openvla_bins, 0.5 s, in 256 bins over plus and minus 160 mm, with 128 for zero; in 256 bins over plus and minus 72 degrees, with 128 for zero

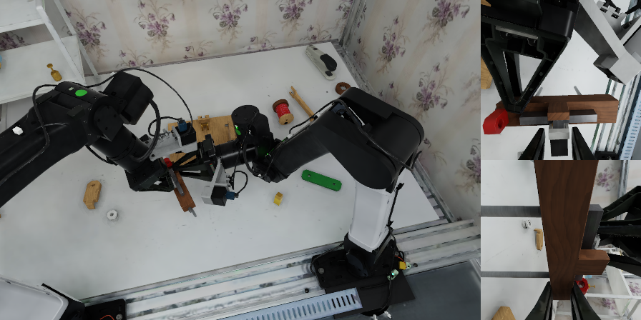R -133 20 679, -96 27 0, -17 -61 -78, 19. L -151 44 628, 38 51 78, 43 64 -63, 28. Camera 712, 0 -54 -84

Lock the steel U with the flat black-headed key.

129 128 130 127 129 128 0 128 128 127 128 129 128 80
